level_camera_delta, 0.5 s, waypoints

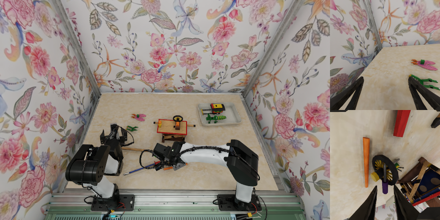R 66 822 344, 11 90 41, -44 -33 83, 32. L -294 760 480, -35 12 93, 92 22 32, 92. Camera 876, 0 77 64, 100 -1 0

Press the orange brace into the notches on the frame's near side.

R502474500499502500468 L500500500
